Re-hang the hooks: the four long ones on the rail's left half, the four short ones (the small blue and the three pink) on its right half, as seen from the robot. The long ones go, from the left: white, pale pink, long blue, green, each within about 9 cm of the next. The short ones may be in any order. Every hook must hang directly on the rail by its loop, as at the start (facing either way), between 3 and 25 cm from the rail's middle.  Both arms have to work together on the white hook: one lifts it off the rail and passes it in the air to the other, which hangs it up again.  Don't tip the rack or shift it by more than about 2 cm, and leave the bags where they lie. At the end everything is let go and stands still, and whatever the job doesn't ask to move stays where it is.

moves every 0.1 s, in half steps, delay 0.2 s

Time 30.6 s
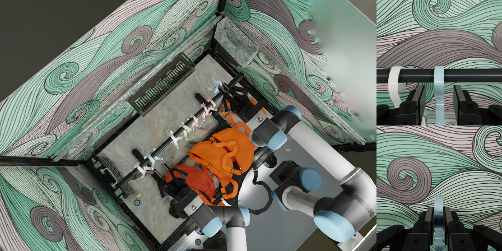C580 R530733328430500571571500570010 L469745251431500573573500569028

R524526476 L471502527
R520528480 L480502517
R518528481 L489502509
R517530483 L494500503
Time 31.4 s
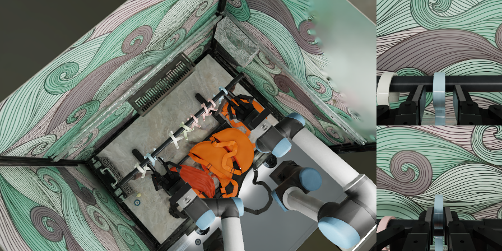C580 R535739322430500571571500570010 L464746256431500573573500569028

R497534503 L501500499500500500482
R497524503 L501500499500500500488
R497516503 L501500499500500500488
R497512503 L501500499500500500488
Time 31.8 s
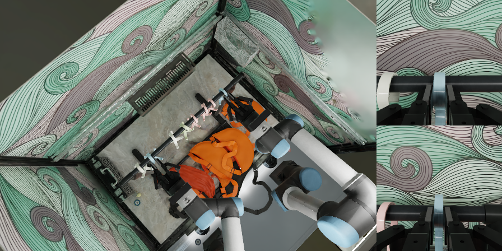C580 R535743322430499571571500570010 L464746256431500573573500569012

R497508503
R497508503
R499506501
R499504501
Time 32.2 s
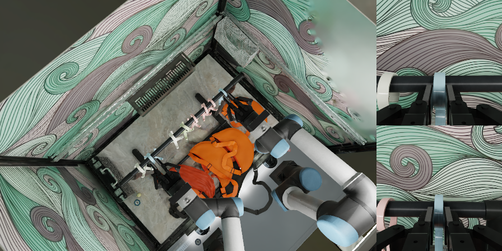C580 R535744322430499571571500570010 L464746256431500573573500569012

hold
hold
hold
hold
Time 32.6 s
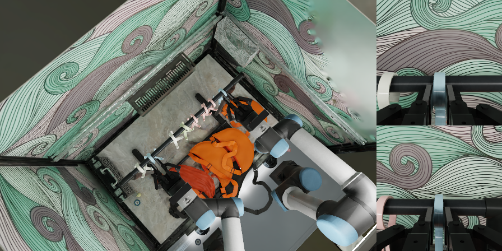C580 R535745322430500571571500570010 L464746256431500573573500569012

R500500500500498500516 L509500506
R500500500500498500516 L517498511
R500500500500498500516 L536498529
R501500499500500500516 L552498545
R511500491500500500507 L560498556
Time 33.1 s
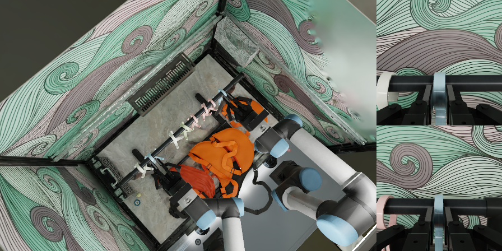C580 R534745322429500571571500571022 L466746257431500573573500569012

R520498483 L563500561
R539498468 L556500554
R557498455 L547500546
R583498461500500500540 L532500534
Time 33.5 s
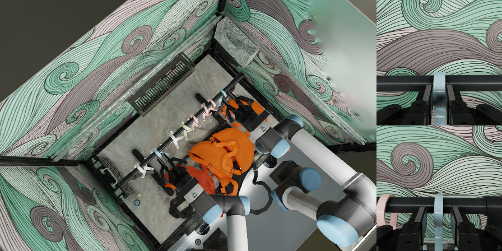C580 R536745321429500571571500571025 L472746263431500573573500569012

R603500469500500500540 L520500522
R630500484500500500540 L512500514
R650502495500500500540 L506500508
R657502502500500500540 L503498506
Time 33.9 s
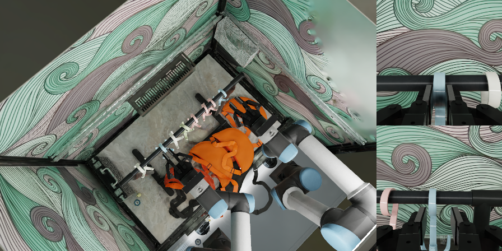C580 R548745317429500570570500571048 L476746266431500573573500569012

R658502506500500500530 L501498504
R640502505500500500519
R623504505500500500519
R596502504500500500507
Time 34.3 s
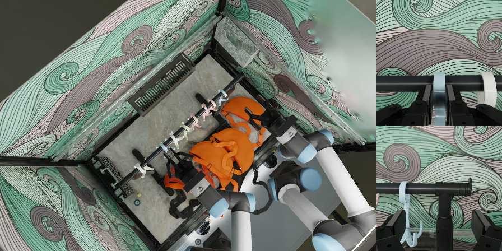C580 R567745318429500570570500571082 L476746267431500573573500569012

R574502502
R548502502
R528502500
R516500501
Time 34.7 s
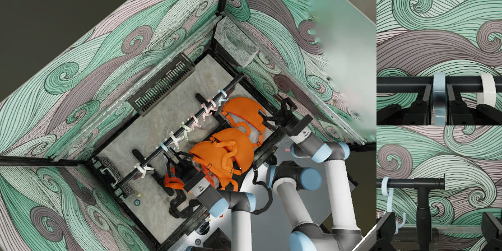C580 R576745318429500570570500571085 L476745267431500573573500569012

R507500501
hold
hold
hold
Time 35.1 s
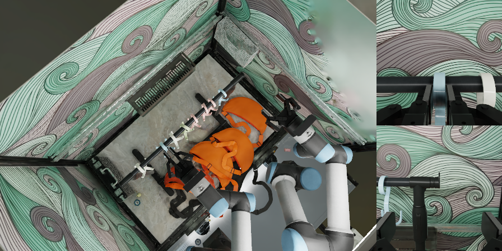C580 R578745318429500570570500571085 L476745267431500573573500569012

hold
hold
L500502500500500500516
L500502500500500500516
L500502500500500500516
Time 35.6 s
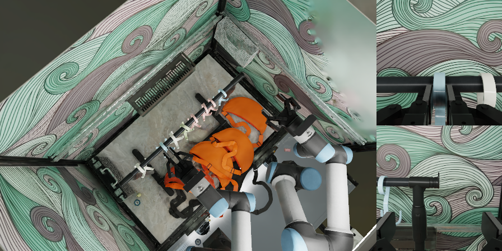C580 R578745318429500570570500571085 L476745267431500573573500569012

L500502500500500500516
L508500491500500500512
L515500484
L531500474
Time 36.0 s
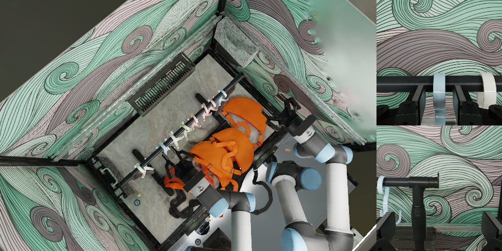C580 R578745318429500570570500571085 L476746267431500573573500569028

L545500465
L559500479
L566500495
L571500516
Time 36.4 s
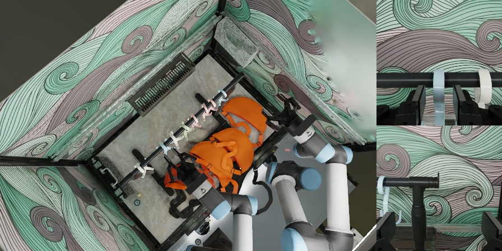C580 R578745318429500570570500571085 L480746264431500573573500569028

L570500532
L560502536
L550500535
L534500525
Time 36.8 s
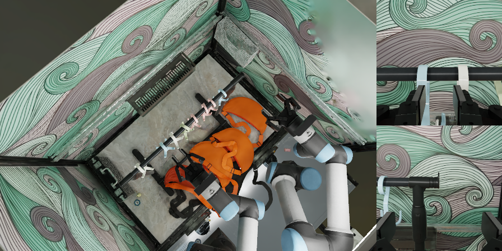C580 R578745318429500570570500571085 L488746265431500573573500569028

L523500517
L513498510
L507498507
L504498504
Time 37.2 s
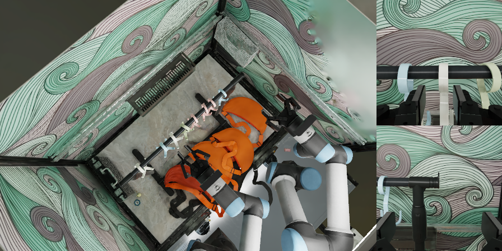C580 R578745318429500570570500571085 L492746268431500573573500569028

L504498504
L503500503
hold
hold
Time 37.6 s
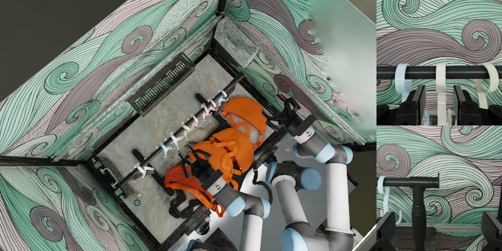C580 R578745318429500570570500571085 L492746268431500573573500569028

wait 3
L490500510
L480500520
L468498533
L457498544
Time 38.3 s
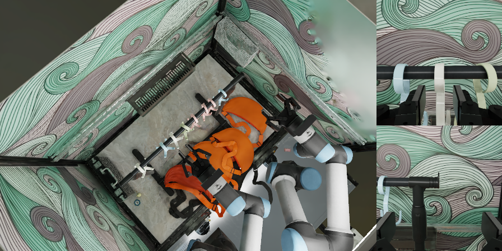C580 R578745318429500570570500571085 L492746269431500573573500569028

L460498544
L467500540
L478500529
L485500519
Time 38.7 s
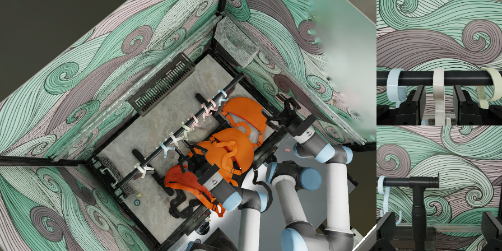C580 R578745318429500570570500571085 L487746274431500573573500569028

L492500511
L494500506
L497500503500500500472
L499502501500500500472
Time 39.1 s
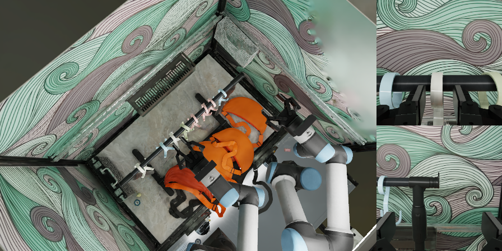C580 R578745318429500570570500571085 L486746276431500573573500569028

L500502500500500500472
hold
L500500500500500500482
L500500500500500500488
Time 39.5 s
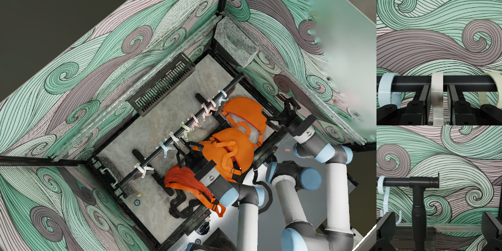C580 R578745318429500570570500571085 L486746276431500573573500569012

L499500499500500500488
L500500497500500500488
L504490496
L507482493
L508470491
L508462491
L503460497
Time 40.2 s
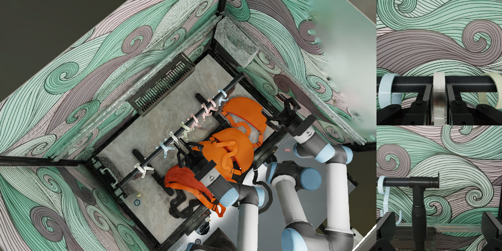C580 R578745318429500570570500571085 L486745276431500573573500569012

L497460503
L493462507
L489464509
L486466512
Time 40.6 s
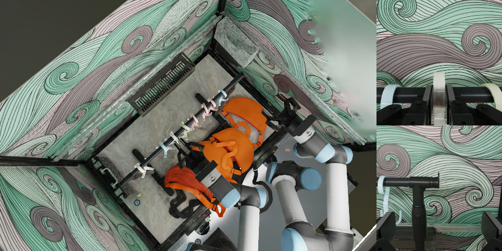C580 R578745318429500570570500571085 L486741276431500573573500569012

L483468514
L472468526
L462468539
L447464554
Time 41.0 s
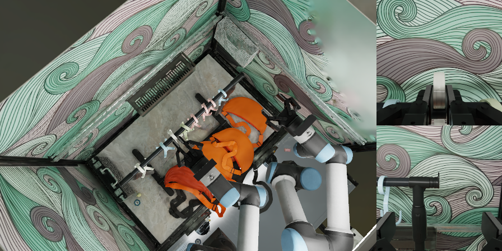C580 R578745318429500570570500571085 L485737278431500573573500569012

L436462566
L432462565
L429464559
L424470529
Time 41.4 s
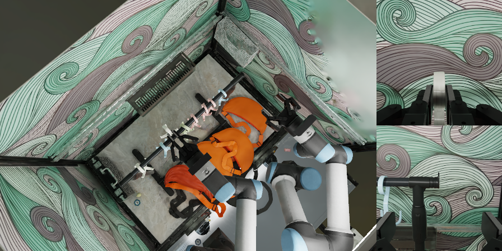C580 R578745318429500570570500571085 L478733284431500573573500569012

L421476501
L409484464
L400490433
L397494417
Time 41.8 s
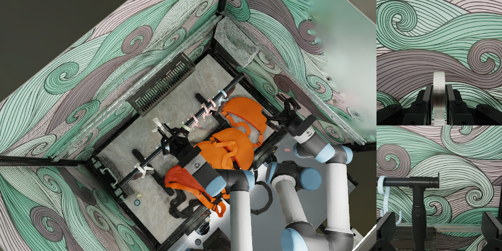C580 R578745318429500570570500571085 L468729286431500573573500569012

L400496408
L424504409
L446508412
L480516417
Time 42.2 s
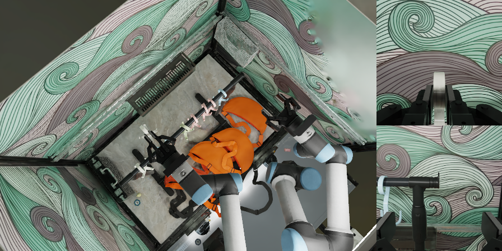C580 R578745318429500570570500571085 L457729278431500573573500569012

L509522422
L523522436
L529520447
L524514464
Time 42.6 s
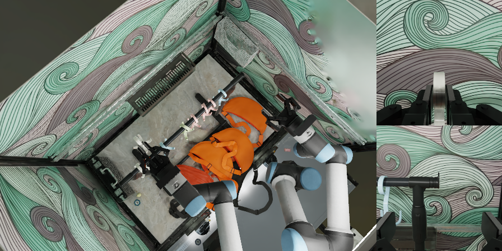C580 R578745318429500570570500571085 L455731268431500573573500569012

L517508477
L510504487
L506500491
L504500496
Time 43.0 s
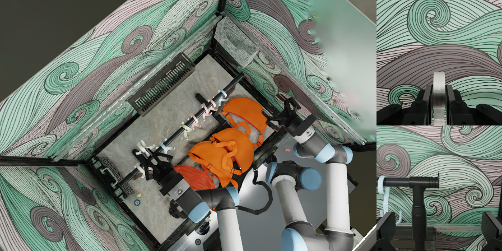C580 R578745318429500570570500571085 L457733265431500573573500569012

L501498499
hold
hold
hold
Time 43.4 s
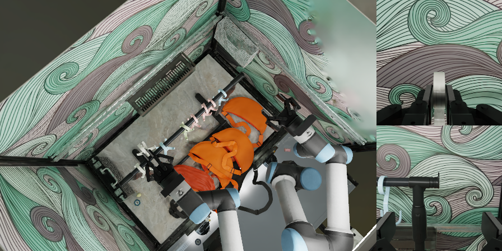C580 R578745318429500570570500571085 L458733264431500573573500569012

L507502493
L517504483
L528510471
L536514463
L535520464
L531522468
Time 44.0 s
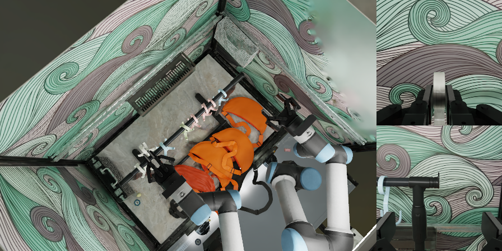C580 R578745318429500570570500571085 L460734262431500573573500569012

L525526474
L519528477
L517530480
L515530481
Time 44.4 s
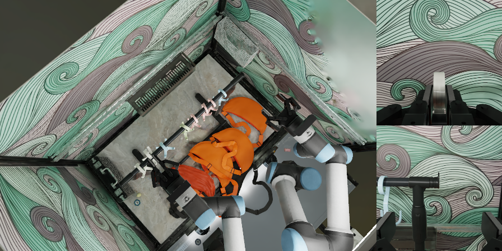C580 R578745318429500570570500571085 L464736258431500573573500569012

L513536487
L508542491
L503542497
L499542501
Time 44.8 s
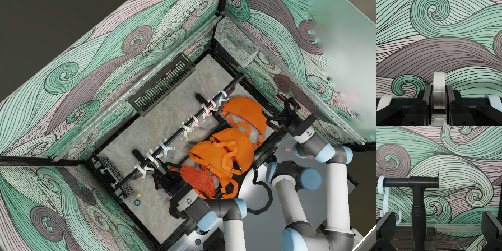C580 R578745318429500570570500571085 L465740256431500573573500569012

L497534503
L499526504
L497518503
L497512503
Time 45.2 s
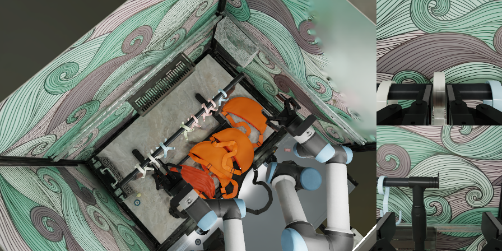C580 R578745318429500570570500571085 L465744256431499573573500569012

L499508501
L499506501
L499506501
L499504501
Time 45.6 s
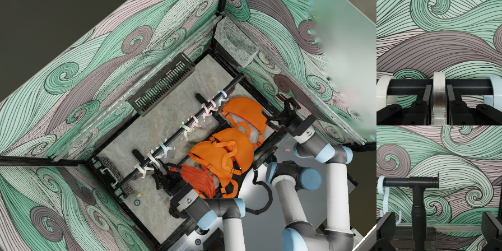C580 R578745318429500570570500571085 L465745256431499573573500569012

hold
hold
hold
hold
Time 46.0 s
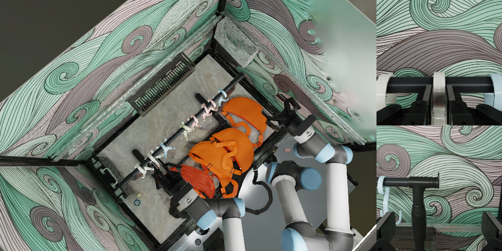C580 R578745318429500570570500571085 L465745256431500573573500569012

hold
L500498500500500500516
L500500500500500500516
L500500500500500500516
L500500500500500500516
L508500491500500500512
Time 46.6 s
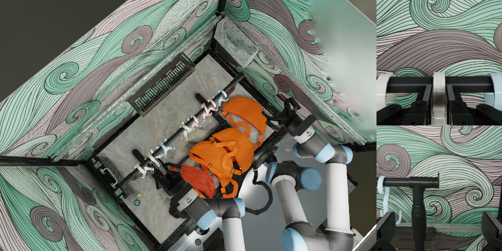C580 R578745318429500570570500571085 L465745256431500573573500569016

L517500483
L534498474
L548498465
L561498481
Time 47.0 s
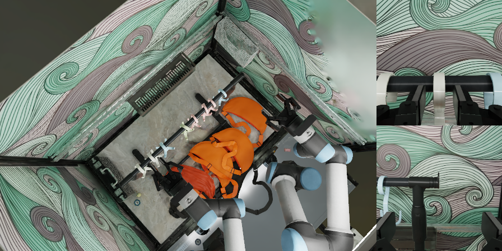C580 R578745318429500570570500571085 L467746255431500573573500569028

L568500499
L585500533
L598500562
L617502589
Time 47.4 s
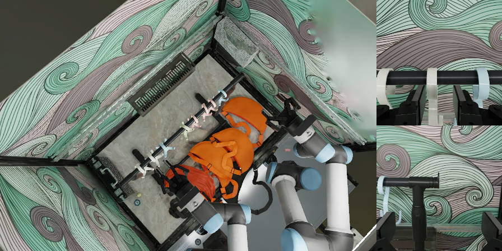C580 R578745318429500570570500571085 L473745254431500573573500569028

L630500607
L632500611
L629500609
L613500596
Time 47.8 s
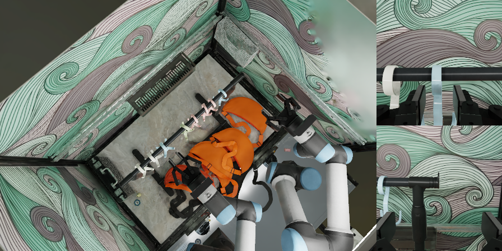C580 R578745318429500570570500571085 L489746266431500573573500569028

L599500582
L577500564
L559500549
L539500532
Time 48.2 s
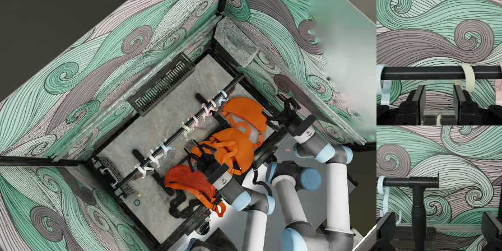C580 R578745318429500570570500571085 L501746276431500573573500569028

L523500519
L513498510
L506498506
L503498503
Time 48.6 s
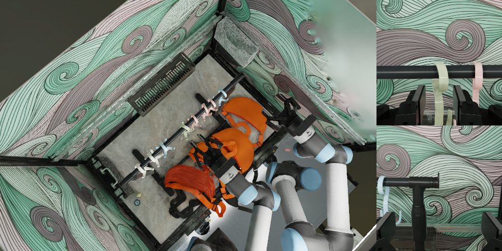C580 R578745318429500570570500571085 L504746279431500573573500569028

hold
hold
hold
hold
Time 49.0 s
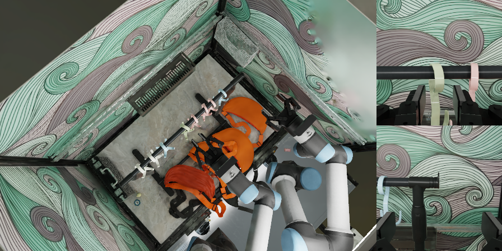C580 R578745318429500570570500571085 L505746280431500573573500569028

L490500507
L482500516
L469500532
L458500543
L460500544
L461500543
L472500531
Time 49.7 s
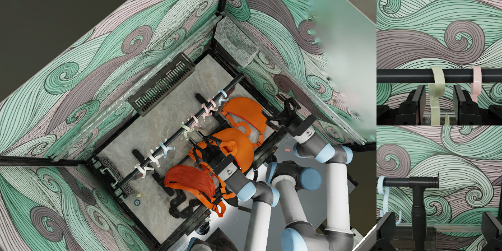C580 R578745318429500570570500571085 L501746283431500573573500569028

L480502520
L485502507
L486502497
L486502492
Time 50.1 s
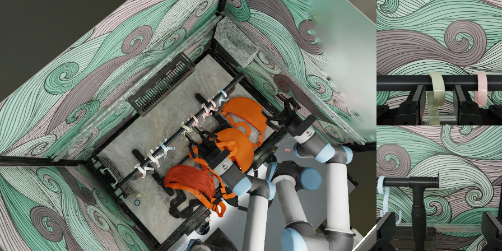C580 R578745318429500570570500571085 L498746287431500573573500569028

L487502487
L489500489
L493500490
L494500492500500500472
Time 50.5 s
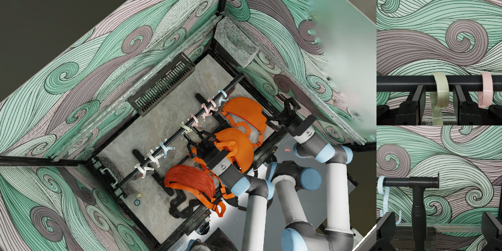C580 R578745318429500570570500571085 L497746286431500573573500569028

L497500492500500500472
L498500493500500500472
L499500496
L499500496500500500482
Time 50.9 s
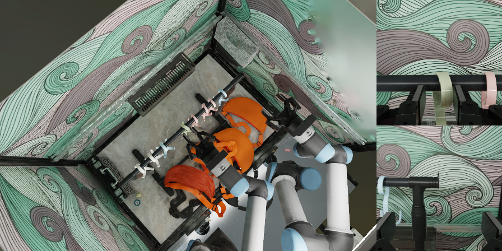C580 R578745318429500570570500571085 L496746286431500573573500569018

L499500496500500500488
L499500496500500500488
L500500497500500500488
hold
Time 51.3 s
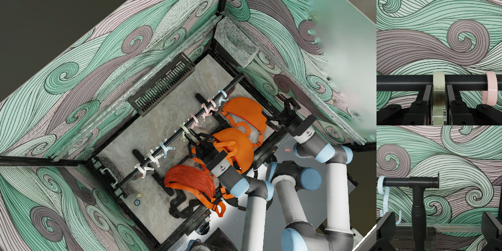C580 R578745318429500570570500571085 L496746285431500573573500569012

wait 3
L493498490
L486498480
L468498464
L453498451
L450498451
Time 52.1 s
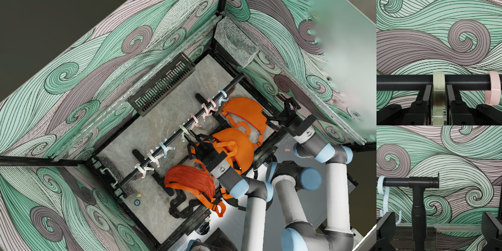C580 R578745318429500570570500571085 L495746284431500573573500569012

L453498454
L466500467
L478500479
L486500489
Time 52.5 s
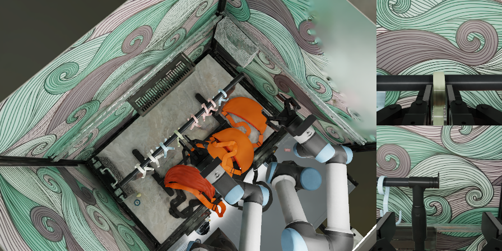C580 R578745318429500570570500571085 L490745278431500573573500569012

L491500494
L494500497
hold
hold
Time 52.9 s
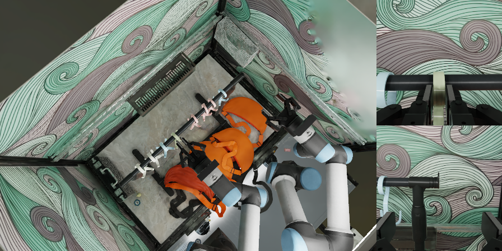C580 R578745318429500570570500571085 L488746277431500573573500569012

hold
hold
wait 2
L501500501500500500516
L501500501500500500516
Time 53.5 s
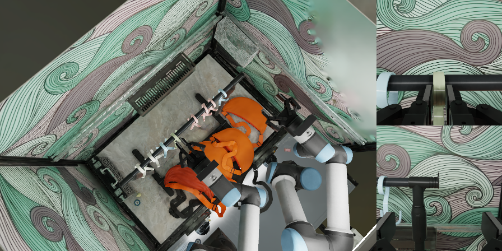C580 R578745318429500570570500571085 L488746276431500573573500569012

L501500501500500500516
L501500501500500500516
L510500493500500500512
L520500483
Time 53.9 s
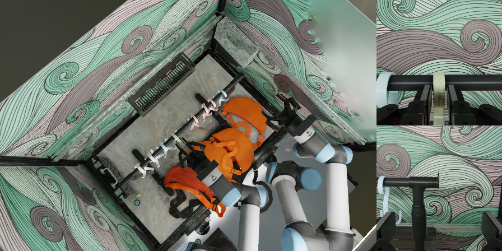C580 R578745318429500570570500571085 L488746276431500573573500569028

L536500457
L553500434
L558500406500500500540
L558500383500500500540
